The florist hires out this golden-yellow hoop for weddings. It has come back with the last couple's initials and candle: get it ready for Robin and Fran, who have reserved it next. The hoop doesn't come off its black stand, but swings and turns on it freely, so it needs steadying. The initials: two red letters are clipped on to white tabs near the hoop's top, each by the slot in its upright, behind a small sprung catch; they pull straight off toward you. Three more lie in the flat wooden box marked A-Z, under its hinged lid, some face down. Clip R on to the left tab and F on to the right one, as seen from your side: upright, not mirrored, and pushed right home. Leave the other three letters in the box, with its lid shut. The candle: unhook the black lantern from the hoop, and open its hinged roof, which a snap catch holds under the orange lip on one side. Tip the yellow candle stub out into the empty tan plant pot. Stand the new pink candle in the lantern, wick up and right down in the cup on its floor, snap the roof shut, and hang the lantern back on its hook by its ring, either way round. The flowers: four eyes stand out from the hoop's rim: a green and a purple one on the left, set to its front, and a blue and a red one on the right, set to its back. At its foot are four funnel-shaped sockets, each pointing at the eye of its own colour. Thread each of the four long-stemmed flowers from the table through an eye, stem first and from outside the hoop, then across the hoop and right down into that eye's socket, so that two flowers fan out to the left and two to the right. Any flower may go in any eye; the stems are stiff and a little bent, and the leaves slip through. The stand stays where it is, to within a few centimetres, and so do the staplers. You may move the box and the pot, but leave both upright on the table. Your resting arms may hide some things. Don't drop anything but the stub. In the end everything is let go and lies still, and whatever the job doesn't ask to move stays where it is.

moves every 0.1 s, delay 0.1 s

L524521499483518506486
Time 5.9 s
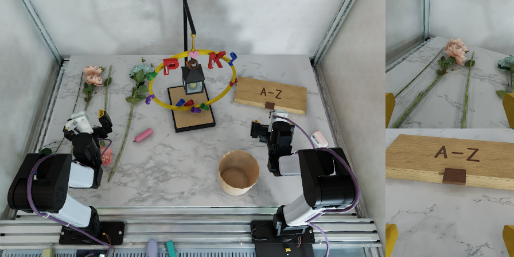C560 R574724386511545589599497490093 L408706382469511595594486532093

L549541498467537512486
L560537493464546515481
L561526490467547515487
L559515483473547516480
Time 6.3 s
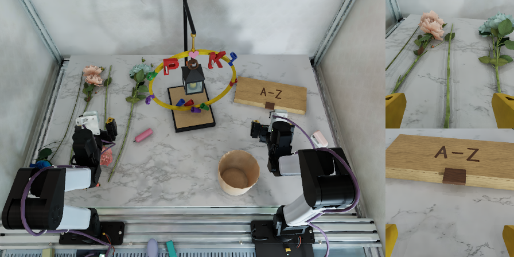C560 R574724386511545589599497490093 L418713381494531595600499507071

L558510477477547516486
L558506471482549517488
L557504468487551517494
L550507469491546513500
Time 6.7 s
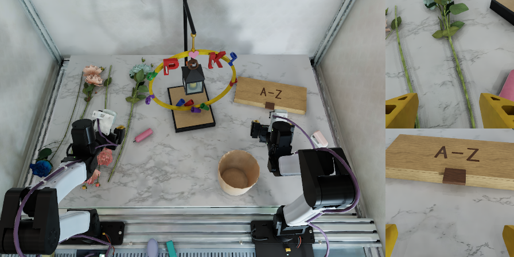C560 R574724386511545589599497490093 L432715377525552582593512465051

L541509472493540510500
L527506480496527506500
L519500488498518503500
L513496494500511500500
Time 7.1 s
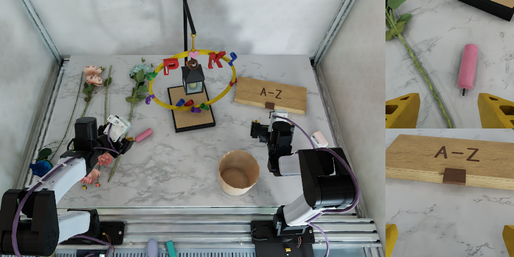C560 R574724386511545589599497490093 L441718370543561567576516437049

L510493498501508499500
L509492500501506499500
L508492501501505499500
L506493501501504499500
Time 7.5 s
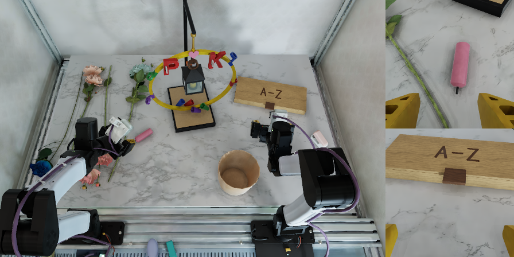C560 R574724386511545589599497490093 L443718369546562564571517432049

L504496500
L502500499
hold
hold
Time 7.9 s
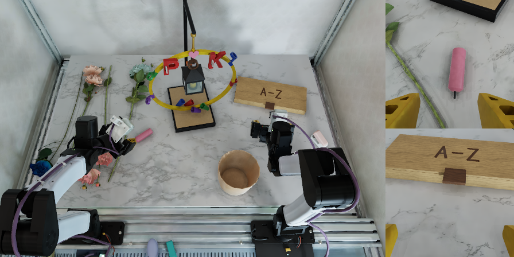C560 R574724386511545589599497490093 L444717369549561563570517430049

hold
L504513505494502501500
L508526509488505501500
L510534513485506502495
L510534513485505502495
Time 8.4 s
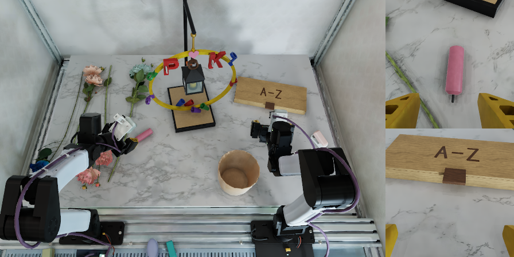C560 R574724386511545589599497490093 L446722371550566556567511427048

L509527510489504501500
L508523507491503501500
L506520503493502500500
L506519501493502500500
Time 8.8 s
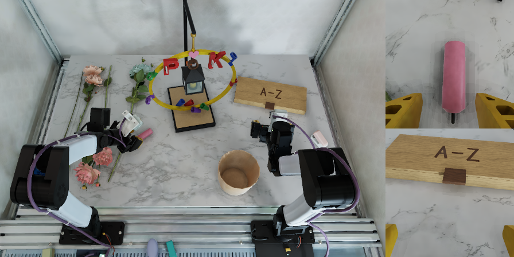C560 R574724386511545589599497490093 L449731375551573545564503423045

L503513499495501500500
L501507499
L500503498
L500502498
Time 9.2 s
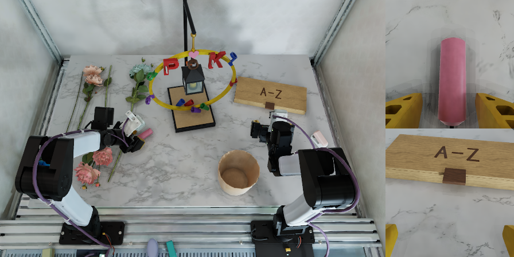C560 R574724386511545589599497490093 L450734375551575542563500422045

L500502498
L500502498
L500502498499500500460
L500502498499500500460
L500502498499500500477
L500502498499500500477
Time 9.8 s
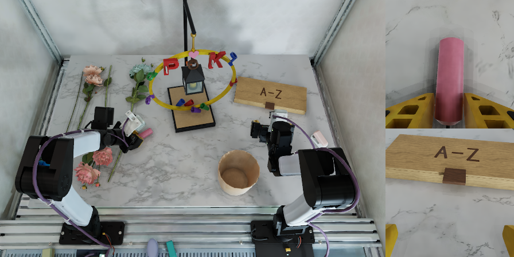C560 R574724386511545589599497490093 L450734375552575541563499422024

L500502499499500500477
L500502499
L500502499
L499502498
L499502499
L499489498503500500490
L499476498507499500490
L497470489502494498490
L495466482498489497490
L500465475487482494490
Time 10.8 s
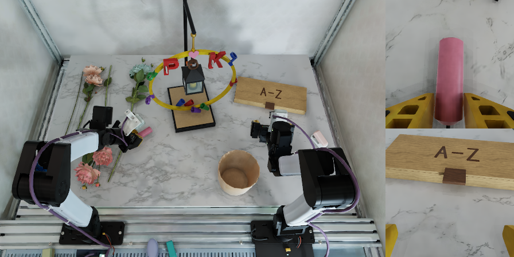C560 R574724386511545589599497490093 L450729374552574543564500423024

L505468469477477493490
L512469467470474493490
L515465469468473494490
L518468469466472495490
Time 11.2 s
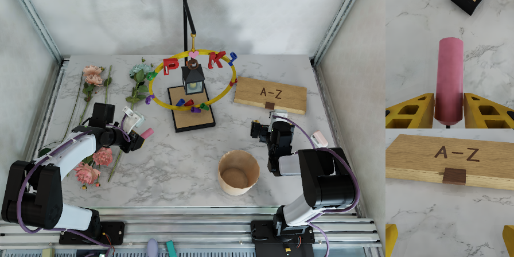C560 R574724386511545589599497490093 L455719366552578535573481435024

L519473466464472495490
L519480465462472496490
L520485466461472497490
L520491468461471499490
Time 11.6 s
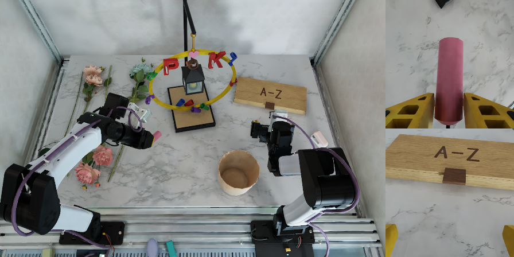C560 R574724386511545589599497490093 L465710357551584518582458461024

L521494468460471499490
L521495468461470499490
L522494470461470499490
L524494472462470500490
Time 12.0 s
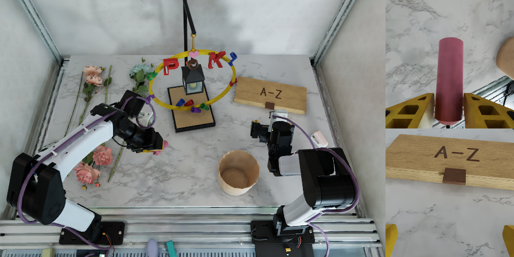C560 R574724386511545589599497490093 L473708348550587499587450498024

L525494473461470501490
L527495474461470501490
L527496475461471502490
L528497476460472503490
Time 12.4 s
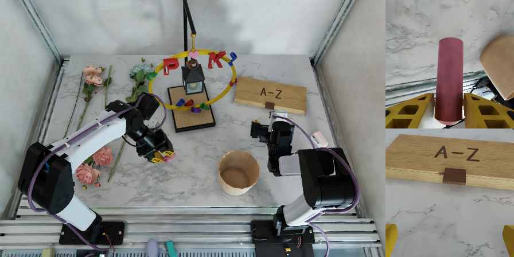C560 R574724386511545589599497490093 L482708341551584480583458537024

L530498477460473503490
L532501482463476503490
L533504486466479502490
L528513491475484501490
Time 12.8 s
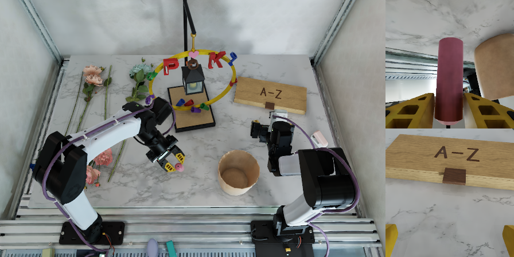C560 R574724386511545589599497490093 L491711335554575463572481566024

L521520494482488500490
L511523494489491500490
L501526491491494501490
L498518492494496501490
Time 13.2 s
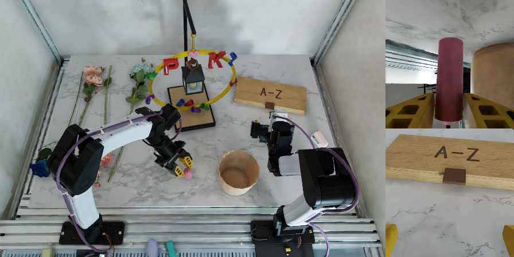C560 R574724386511545589599497490093 L496717332557569456566494575024

L500509496496497500490
L501503498498498499490
L500502497497498500490
L499502496497498500490
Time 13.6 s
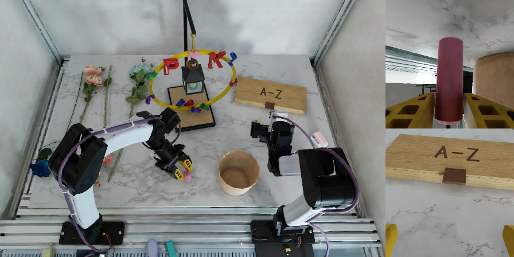C560 R574724386511545589599497490093 L496720332557569455565496576024

L499502496497498500490
L499502497497498501490
hold
hold
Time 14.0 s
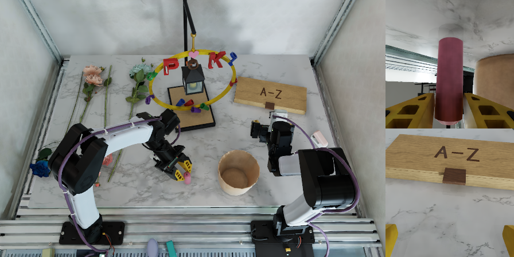C560 R574724386511545589599497490093 L496721331558568455564498577024

hold
L500503500499500500490
L500506501498500500490
L500507501497500500490
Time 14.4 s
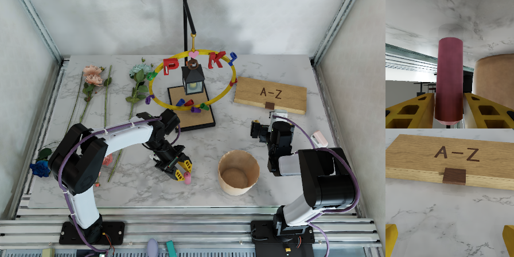C560 R574724386511545589599497490093 L496721331558567454563498578023

L499509502
L499509502498500500490
L500506502
L499507502
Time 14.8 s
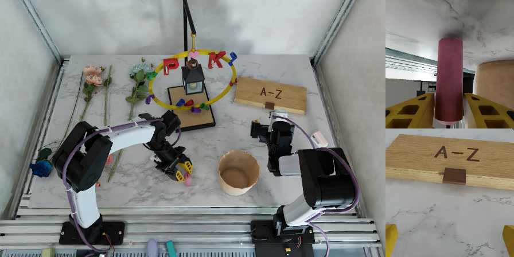C560 R574724386511545589599497490093 L497723331558566452563501578023

L499508501
L499507501
L498506501
L500500500500500500490
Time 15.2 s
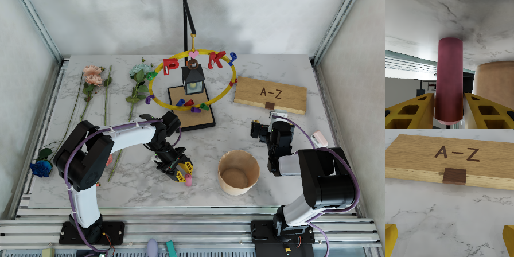C560 R574724386511545589599497490093 L497724331558565452563501578023

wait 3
R490480505505498499500 L499500501500500500523
R481459511510496499500 L499500501500500500523
R470439512515494500500 L499500500500500500520
R464423514520494500500 L500500500
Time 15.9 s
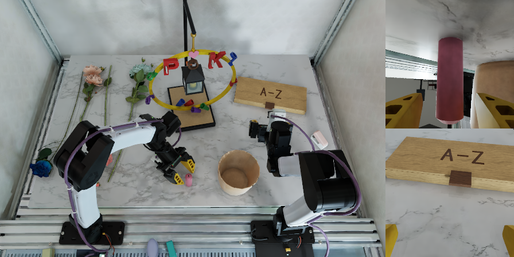C560 R571720386507543590600497493093 L497724331559565452563501578045

R459424507520494501500 L488492502500503500505
R456433499518495502500 L476483505500506500505
R452448488515496501500 L471474519510507495509
R451455483513497502500 L472468531519507490507
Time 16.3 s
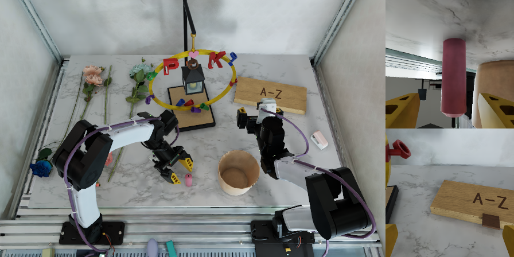C560 R557702388497526596600499504093 L495723331558565451564501577050

R450460478512499501500 L469469521531510485509
R451461475512501501500 L467468509540513481506
R449458474514502503500 L469472500546515480507
R448452474516503505500 L476480503549516480505
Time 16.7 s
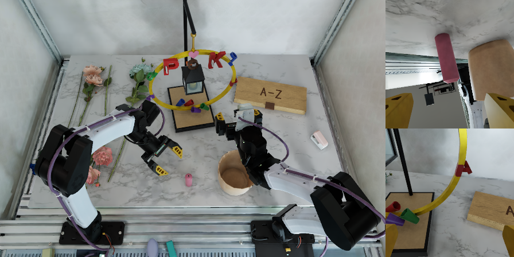C560 R533694378484518597599496517093 L484714338567565464565472571062

R439454478515500507500 L485486510551517481506
R429464481512496506500 L490487514553517481500
R450476504509501505500 L494484517555517481506
R474481525507506504500 L497480518556517481500
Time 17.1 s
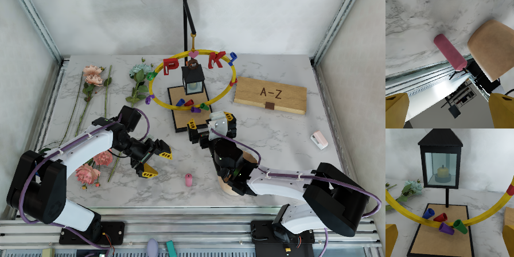C560 R509686369474507596596496526093 L478712336575564481565437543070

R496481527506508504500 L499476520558517481506
R503480518505507504500 L501474520558517481500
R504482508504505504500 L502471519560517482505
R502484506504504504500 L502468519561517482500
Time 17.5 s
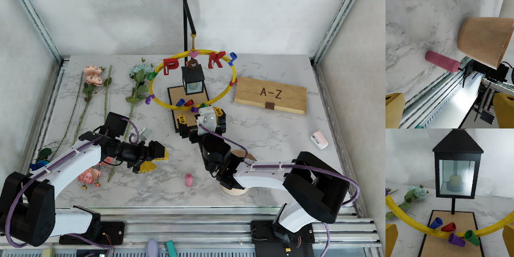C560 R505686374477505597597496523093 L476709338583555497555417500077

R502484506504503503500 L503465518562516482506
R502485506504503503500 L502462517563515482505
R502488505503503502500 L503458515563515482507
R502493503502502501500 L502454514564515481505
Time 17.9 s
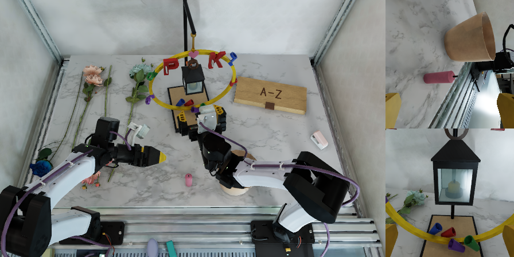C560 R505683375478503597597498522093 L475706341591542507541418460083

R501499502 L502450515564515481507
R500502501 L501449515563515481505
R500502501 L502448517562516483500
L502450518561516484500
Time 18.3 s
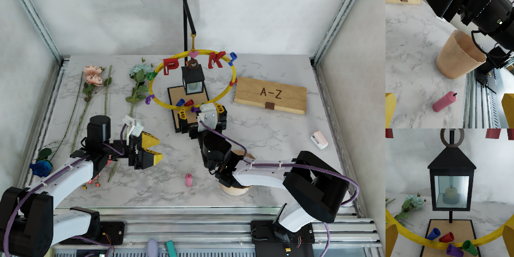C560 R505681376480500598598499520093 L476697344597520510520442421092

L503458522553513488500
L503462527547510490500
L501467522537506493500
L499474514527503495500
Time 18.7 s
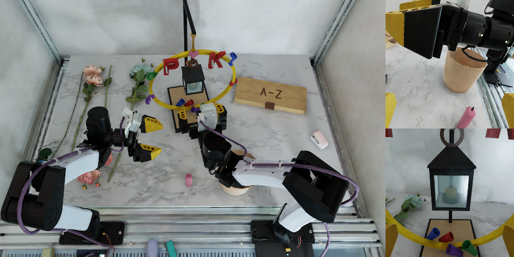C560 R505682376480501598598498520093 L477690351600504500501478403092

L499479506520501497500
L499482506516499498500
L499485507513498498500
L499485508512498498500
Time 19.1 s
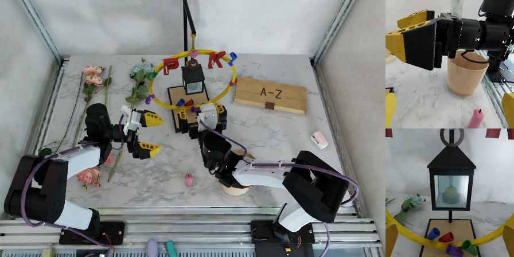C560 R505682376480501598598498520093 L477687352600501497497488401092

L499487507510498499500
L499491506506498499500
L500497503503499500500
hold
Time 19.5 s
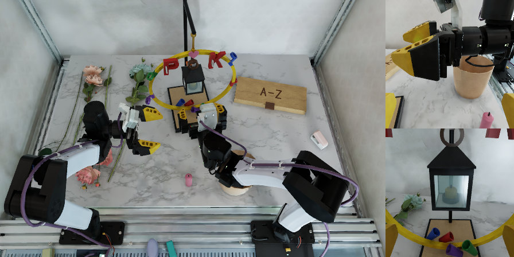C560 R505682376480501598598498520093 L477684354600500497497498400092

hold
hold
hold
R495499513500499501500
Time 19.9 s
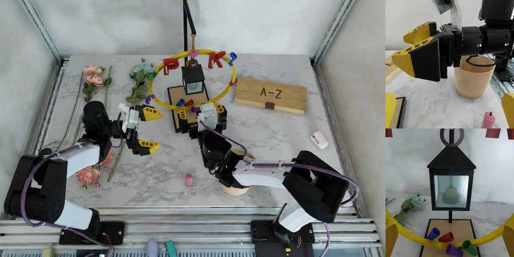C560 R505682376480501598598498520093 L477684354600500498498500400092

R490497525500498501500
R488498536
R488501538500497501500
R489504534
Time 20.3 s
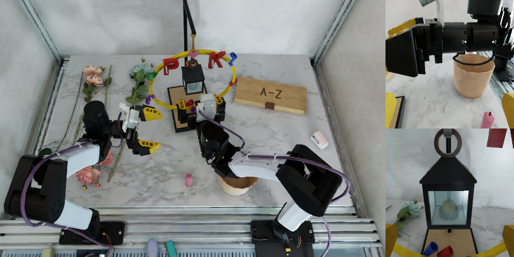C560 R505679383482499598598500518093 L477684354600500497497499400092

R489505531499498500500
R489505524
R489505520498497500500
R492507518498498499500
